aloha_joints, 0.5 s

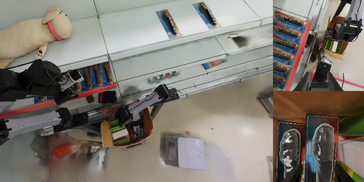R joints 101 198 73 52 -19 -75, -103 -71 -410, -36 21 -91, 7 98 20, 57. L joints -69 49 75 -90 1 1, 55 162 271, 15 -40 -90, -94 -34 0, 30. Camera -233 -52 816, 37 -10 -92, -27 -96 0
[-1.201, 0.855, 1.314, -1.574, 0.020, 0.026, 0.33, 1.771, 3.450, 1.272, 0.912, -0.326, -1.301, 0.62]

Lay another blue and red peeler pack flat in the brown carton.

[-1.201, 0.855, 1.314, -1.574, 0.020, 0.026, 0.33, 1.820, 3.121, 0.939, 0.842, -0.237, -1.251, 0.62]
